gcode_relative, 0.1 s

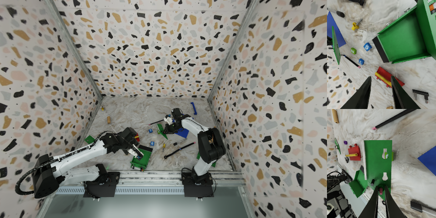R 289 -90 89, 1 60 -80, 26 -78 -57, 13. L 172 105 110, 28 -33 -90, -65 63 -43, 42. Camera -133 -52 872, 64 -3 -76, 0 -100 4

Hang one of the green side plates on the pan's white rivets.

T1 G91 G1 X-10.0 Y10.1 Z3.2 A1.3 B0.7 C1.9 S0.0
T2 G91 G1 X1.5 Y-6.2 Z6.3 A-0.5 B-2.1 C0.0 S42.4
